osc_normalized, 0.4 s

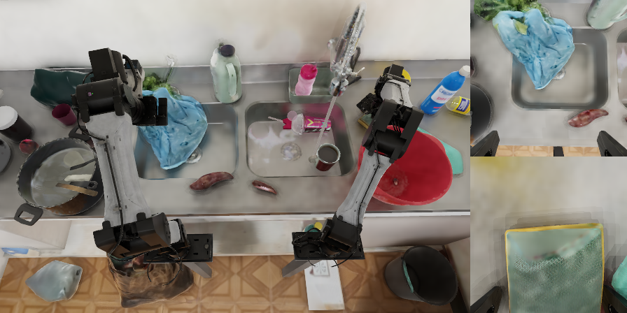R 467 -486 150, 16 -25 -95, -83 -56 1, 94. L 280 278 457, 50 1 -87, 0 -100 -1, 95. Camera -152 44 1037, 47 1 -89, -2 -100 -2

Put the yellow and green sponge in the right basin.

[-0.001, -0.002, 0.002, 0.000, 0.000, 0.000, -1.00, 0.000, 0.000, 0.000, 0.000, 0.000, 0.000, -1.00]
